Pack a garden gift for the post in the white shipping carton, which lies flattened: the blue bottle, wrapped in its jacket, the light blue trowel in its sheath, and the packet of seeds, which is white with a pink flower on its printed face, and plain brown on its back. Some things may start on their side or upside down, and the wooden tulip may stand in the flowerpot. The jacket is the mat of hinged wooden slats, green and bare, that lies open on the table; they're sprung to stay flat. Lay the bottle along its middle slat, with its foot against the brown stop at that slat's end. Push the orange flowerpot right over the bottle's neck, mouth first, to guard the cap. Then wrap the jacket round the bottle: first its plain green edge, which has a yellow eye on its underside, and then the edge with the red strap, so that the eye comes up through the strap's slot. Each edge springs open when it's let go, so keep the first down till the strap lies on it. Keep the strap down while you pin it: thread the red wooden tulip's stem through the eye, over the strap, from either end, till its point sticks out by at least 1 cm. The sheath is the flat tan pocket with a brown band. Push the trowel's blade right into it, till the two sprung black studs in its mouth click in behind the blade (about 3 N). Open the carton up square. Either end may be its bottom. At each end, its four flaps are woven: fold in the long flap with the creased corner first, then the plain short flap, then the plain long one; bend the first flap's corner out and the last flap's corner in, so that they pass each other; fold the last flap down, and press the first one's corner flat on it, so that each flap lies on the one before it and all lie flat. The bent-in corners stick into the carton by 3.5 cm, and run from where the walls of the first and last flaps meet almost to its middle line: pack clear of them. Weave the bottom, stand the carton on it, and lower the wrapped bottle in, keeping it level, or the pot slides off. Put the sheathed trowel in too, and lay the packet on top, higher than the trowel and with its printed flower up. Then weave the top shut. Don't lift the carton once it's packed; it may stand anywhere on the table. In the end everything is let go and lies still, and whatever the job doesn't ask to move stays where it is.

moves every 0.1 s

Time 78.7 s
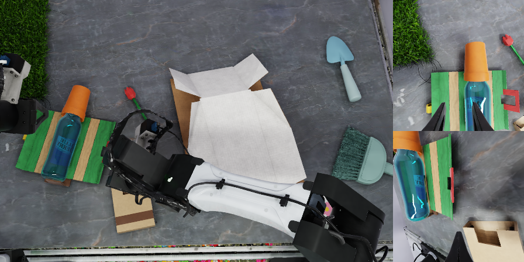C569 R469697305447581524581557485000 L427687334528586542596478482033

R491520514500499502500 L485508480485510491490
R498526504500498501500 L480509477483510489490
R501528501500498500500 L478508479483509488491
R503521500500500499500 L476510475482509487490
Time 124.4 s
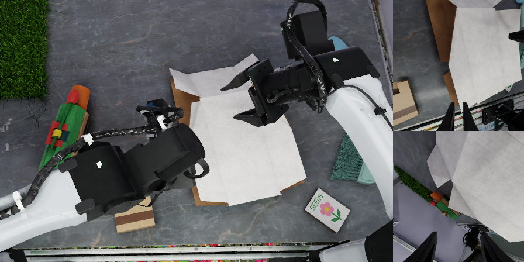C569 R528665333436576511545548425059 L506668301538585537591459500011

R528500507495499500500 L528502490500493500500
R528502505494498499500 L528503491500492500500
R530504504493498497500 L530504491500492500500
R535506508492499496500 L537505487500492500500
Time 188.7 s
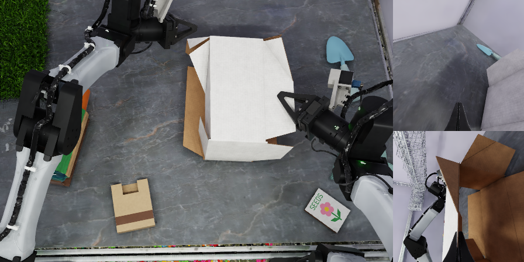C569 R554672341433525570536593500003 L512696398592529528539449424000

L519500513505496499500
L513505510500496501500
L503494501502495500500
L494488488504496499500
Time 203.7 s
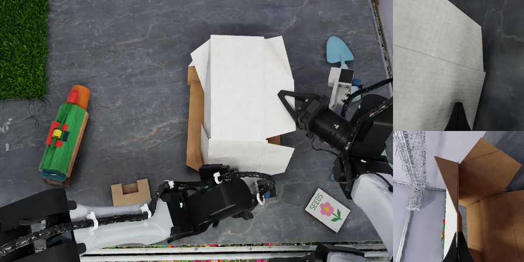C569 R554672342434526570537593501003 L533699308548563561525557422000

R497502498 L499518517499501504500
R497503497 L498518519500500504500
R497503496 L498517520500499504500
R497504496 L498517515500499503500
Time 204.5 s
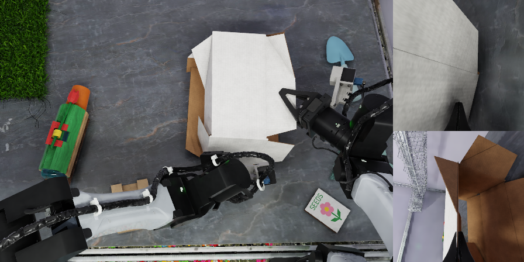C569 R555671342434525571537593501003 L534699314549564559523556421000

R496505495 L491516507501497505500
R496506495 L490516504501497505500
R497506496 L490516504500497505500
R497506496 L490516504500497505500
R497506496 L490516504501497505500
R497506495 L490516504501497505500
R497506495 L490516504501497505500
R497506496 L490516504500496505500
R497506496 L490516504500497505500
R497506496 L490516504501497505500
R497506496 L490516504501497505500
R497505496 L490516504500497505500
R497506496 L490516504500497505500
R497505496 L490516504500497505500
R497505496 L490516504501497505500
R497505496 L490518509500497506500
R498506496 L490520512499498507500
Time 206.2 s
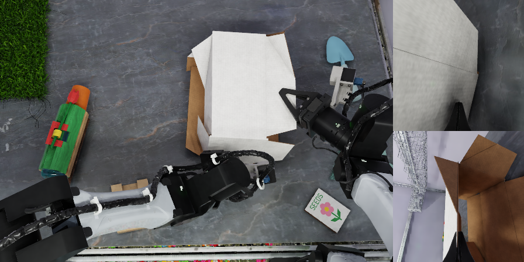C569 R555671342434525571537593501003 L534699315549564559523556421000

R498505496 L491520513499498507500
R498505496 L491519515498498507500
R497506496 L491517516499497506500
R498506496 L492515515499497506500
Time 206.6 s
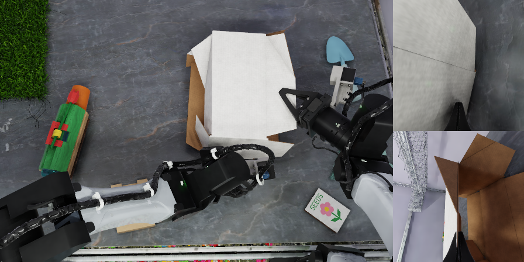C569 R554671342434524571537593502003 L533700317548565559521556420000

R498506496 L492511511500497504500
R498506496 L493507507501497503500
R498506496 L494507505501497502500
R498506496 L494507505501497502500
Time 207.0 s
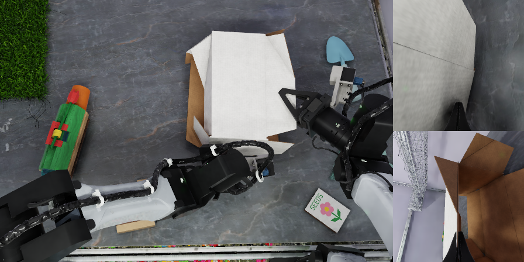C569 R554671342434524571537593502003 L533700318547565559522556420000

R498506496 L494507505501497502500
R499506497 L494507505501497503500
R499506497 L494507505501497503500
R499505497 L494507505501497502500
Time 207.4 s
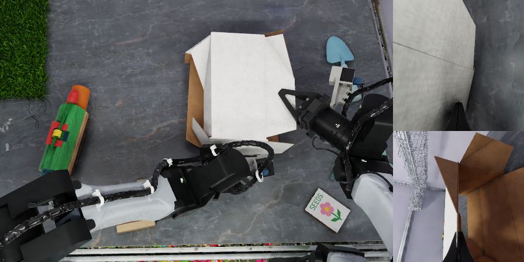C569 R554671342434525571537593502003 L533700318547565559522557420000

R499505497 L494507505501497502500
R499505497 L494507505501497502500
R499505498 L494507505501497502500
R499505498 L494507505501497502500
R499505498 L495507504501498502500
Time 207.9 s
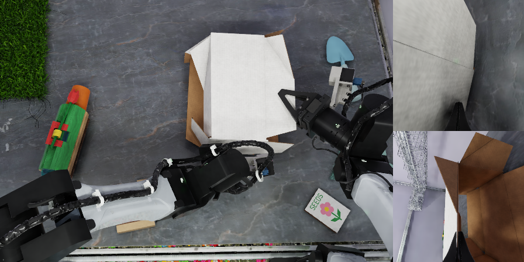C569 R554671342434525570537593502003 L533700319547565560522557421000

R499505498 L495507503
R499504498 L496507502
R500504499 L497507501
R500504499 L497506501
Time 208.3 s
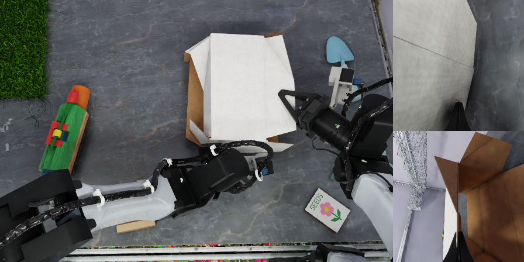C569 R554671342433525570537593502003 L532701319546565561523558422000

R500504499 L497506501
R500504499 L497506501
R500504499 L497506501
R500504499 L497506501
R500504499 L497506501
R500503499 L498505500
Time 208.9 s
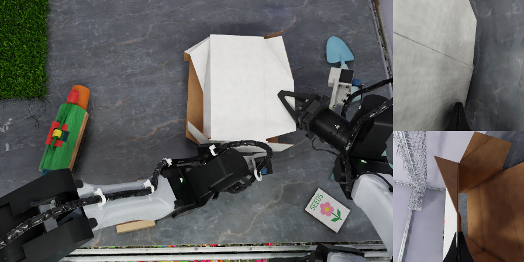C569 R554672341433525570536593501003 L532702320545565561523558422000

R500502500 L499503500
R500502500
L502500499
R500502500
hold
L502500499
L502500499
L502500499
L502499499
L502499499
L502499499
L498496485499500501500
L493492472499499502500
L481487467500499502514
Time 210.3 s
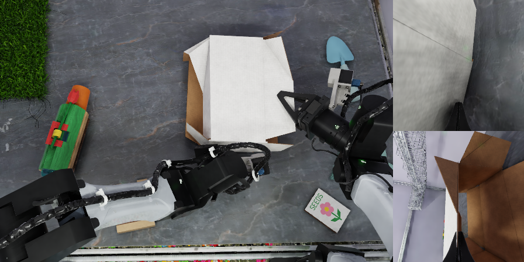C569 R554672341433525570536593501003 L529704318541566563522559423001

L471480464499500500510
R502501501 L469472468499501498508
L467469481499501496509
L466474489498503497510
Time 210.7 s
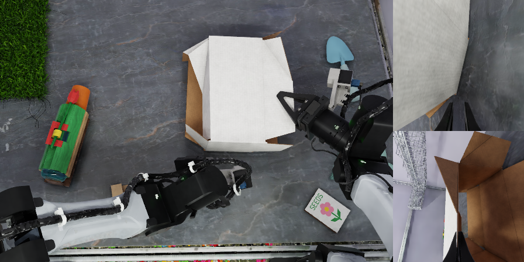C569 R553672341433525569536593501002 L518698312541565564523560423018

L462480493496504499506
L474487494496505500500
L480488494491502495505
L483490493485498491505
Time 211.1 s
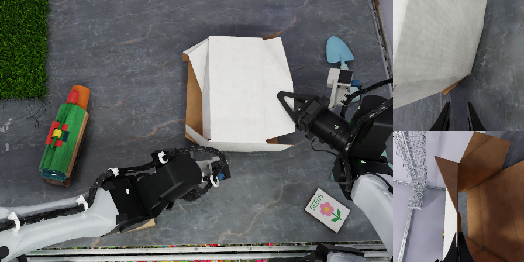C569 R553672341433525569536593501002 L508693315541566563527558423024

L484487496481495486507
L487482499479492483500
L492481498478492481506
L496480498478492480500
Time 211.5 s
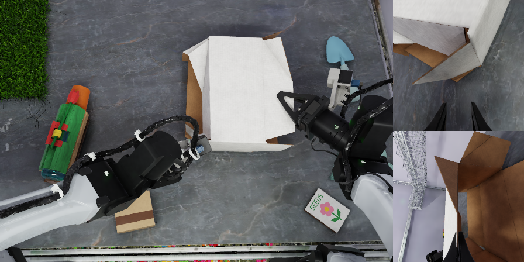C569 R553672341433525569536593501002 L501691319541570559541543420031

L497479499478492480500
L497479499478492480500
L497489498477492482500
L497498498475492484500
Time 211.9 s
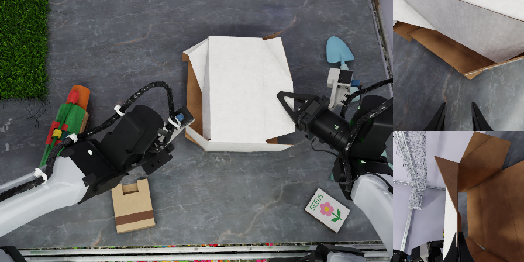C569 R553672341433525569536593501002 L496689324544573552558521421033

L498498498475492483500
L500496499475492483500
L502495500475492482500
L505493500476492482500
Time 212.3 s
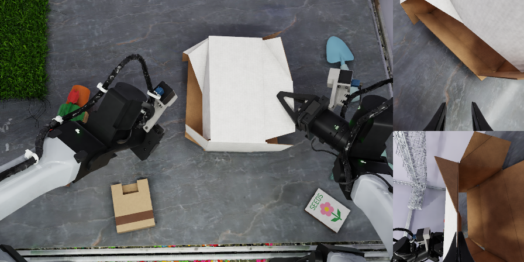C569 R553672341433525569536593501002 L491690330548576543571495430033

L507493501476492482500
L508494501476492482500
L510494502476492481500
L511495502476492481500
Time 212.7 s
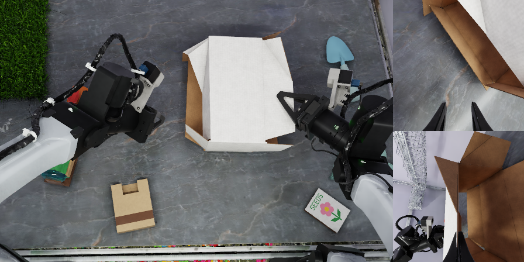C569 R553672341433525569536593501002 L490690336554576536578472444033

L516492506478492480500
L520489509481492479500
L522489509481492479500
L522490509480492479500
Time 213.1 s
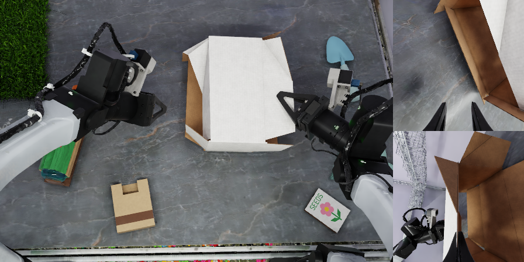C569 R553672341433525569536593501002 L491692342560574531579452461033

L524491510480492479500
L525492509480492479500
L531494506479492479500
L534494503480493480500
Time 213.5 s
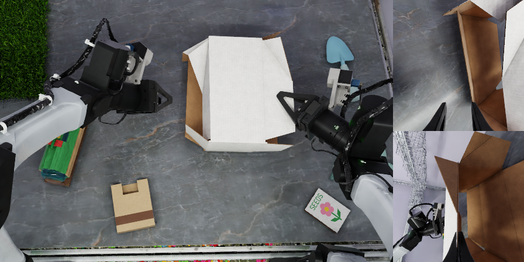C569 R553672341433525569536593501002 L495695347567569526574435482033

L531491500485496483500
L528491498490498488500
L526491498494500491500
L525493499496501493500
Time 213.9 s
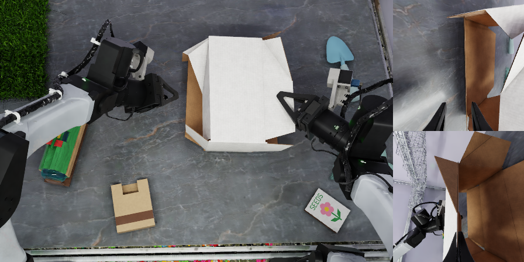C569 R553672341433525569536593501002 L498696350570566526569428494033

L525495496497502495500
L523496495497503496500
L520493494498503496500
L515491492498503496500
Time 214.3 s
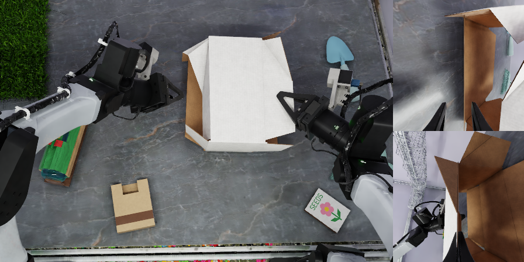C569 R553672341433525569536593501002 L501698351571566525569427496033

L511490489498504496500
L510490486498505497500
L510490486498505497500
L510491486498505497500
L510491486498505497500
L510490486498505497500
L510490486498505497500
L510490486498505497500
L511490486498505497500
L510490486498505497500
L509491487498505497500
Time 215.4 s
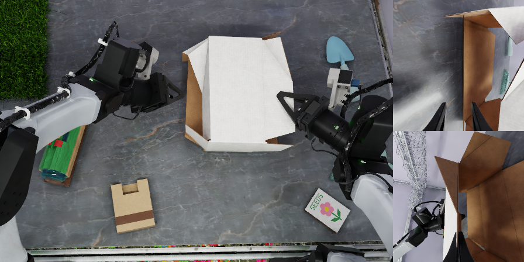C569 R553672341433525569536593501002 L501698351571565525568427497033

L509491487498504497500
L509491487498504497500
L509491487498504497500
L509491487498504498500
L509491487498504498500
L509491487498504497500
L509491487498504498500
L509491487498504498500
L509491487498504497500
L508491488498504498500
L508491488498504498500
L515504487497503498500
L520514487496502498500
L522519487496501498500
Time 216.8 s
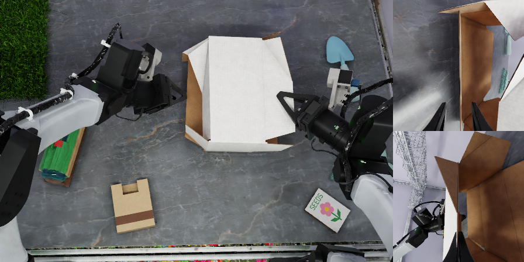C569 R553672341433525569536593501002 L503699350573564524567426496033

L524517493497501498500
L522511500499501498500
L522502505
L521495507502501497500
